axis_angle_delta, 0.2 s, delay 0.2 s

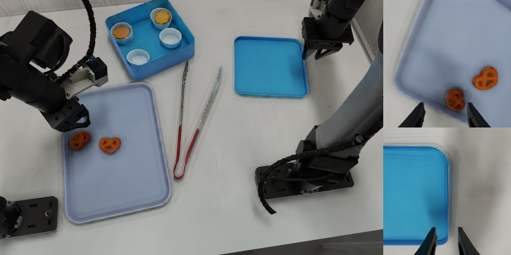R 284 -405 57, 0 1 -100, -19 -98 -1, 28. L 191 151 73, 11 -15 -98, -84 -55 -1, 54. Camera -100 -52 597, 40 -6 -92, -14 -99 0

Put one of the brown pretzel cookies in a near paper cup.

right gripper: 2.9
left position: -3.2 2.0 -2.7; rotation: 0.52 0.41 -0.75 4.9; gripper: 5.4
